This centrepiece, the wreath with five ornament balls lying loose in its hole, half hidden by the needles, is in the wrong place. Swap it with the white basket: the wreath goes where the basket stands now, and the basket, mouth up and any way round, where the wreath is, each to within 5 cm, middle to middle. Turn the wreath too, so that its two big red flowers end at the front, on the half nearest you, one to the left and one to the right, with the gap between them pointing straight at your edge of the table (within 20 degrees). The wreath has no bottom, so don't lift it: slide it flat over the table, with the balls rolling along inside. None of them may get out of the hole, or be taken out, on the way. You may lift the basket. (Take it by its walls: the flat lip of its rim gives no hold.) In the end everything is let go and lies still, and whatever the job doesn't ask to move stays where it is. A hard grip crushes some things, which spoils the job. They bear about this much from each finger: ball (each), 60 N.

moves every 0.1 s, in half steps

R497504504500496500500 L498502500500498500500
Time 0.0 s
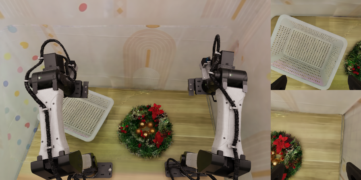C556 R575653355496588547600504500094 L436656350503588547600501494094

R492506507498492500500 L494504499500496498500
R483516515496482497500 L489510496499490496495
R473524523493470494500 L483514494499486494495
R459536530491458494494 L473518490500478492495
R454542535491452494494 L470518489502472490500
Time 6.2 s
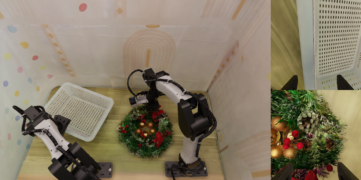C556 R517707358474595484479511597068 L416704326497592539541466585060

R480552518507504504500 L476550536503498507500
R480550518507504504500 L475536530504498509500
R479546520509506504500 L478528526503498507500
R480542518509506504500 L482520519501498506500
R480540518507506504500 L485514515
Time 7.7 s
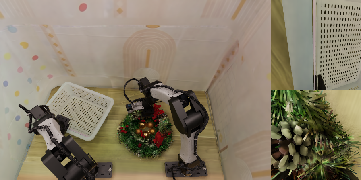C556 R512723358473595486479508597068 L413711331494591540541466585002

R496514509 L501448496504500501500
R496512507 L499418494506500501500
R496512507 L501416494508500502498
R496510507 L498402498513500505498
R499508506 L501398494516502503498
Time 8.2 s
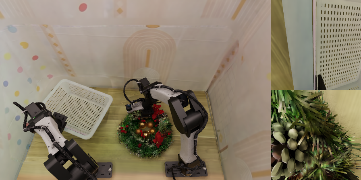C556 R511724358472595487480508598068 L412702330491591540540466585002

R499504506 L501386494518502504498
R501502506 L504406499518504502498
R501500506502500498475 L510406502520506502498
R501500504502498498475 L514404501522506501498
R501498504502498498484 L510386502526504503498
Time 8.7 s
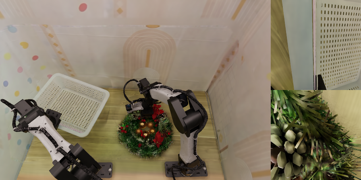C556 R511724358472595487481508598059 L410689329488589544539463584002

R501498504502498498484 L505372505531504507498
R501498504502498498484 L507370506533506507498
R501498504 L511374504534506505498
R501498504 L513376505534508505498
R501498504 L515376505534508505498
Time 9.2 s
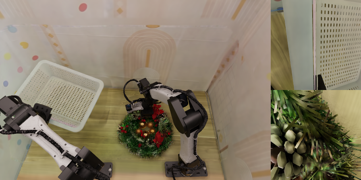C556 R511724358472595487481508598059 L407670329482581556539454580002

R501498504 L515374507533508507498
R501498504 L514376509533508507498
R499498504 L514380511534508505498
R499498504 L512386511534508505498
R499498504 L512386513534508505498
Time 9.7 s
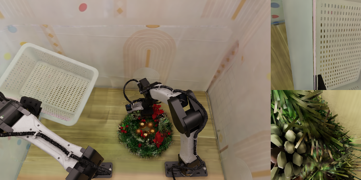C556 R511724358473595487481508598059 L405651329477571566540445573002

R499498504 L514384513534508505498
R499498504 L514386513534508505498
R499498504 L518410510530508504498
L521422508526508503498
L521430508524508501498
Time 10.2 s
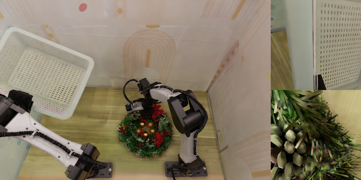C556 R511724358473595487481508598059 L404637330474562574542439567002

L516428510524508503498
L516432510522508503498
L519440508520508502498
L519444508520508502498
L519454506518506502498
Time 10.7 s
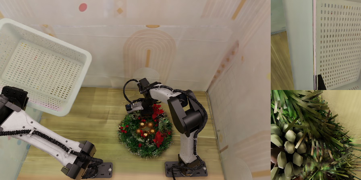C556 R511724358473595487481508598059 L403631330474558577543436563002

L519454506518506502498
L519452506518506502498
L517448508518506504498
L517450508518506504498
L519456508516506503498
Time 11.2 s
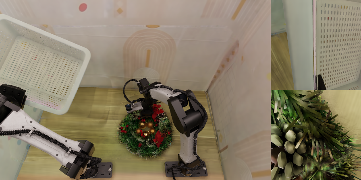C556 R511724359473595487480507598059 L403628331473556578543435562002

L519462506516506501498
L519466506514506503498
L519466506514508503498
L517466506514508503498
L517466506514508503498
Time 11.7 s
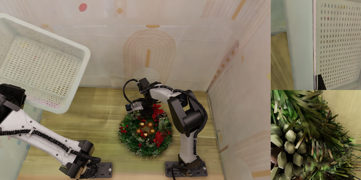C556 R511724359473595487480507598059 L404627331473555579543433561002

L517472506514506503498
L513482505510506502498
L510488502506504501498
L506492499
L504494499
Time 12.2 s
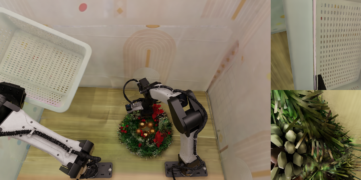C556 R511724359473595487480507598059 L405624332476551582544430556002

L504494499
L502496498
L502496498
hold
hold
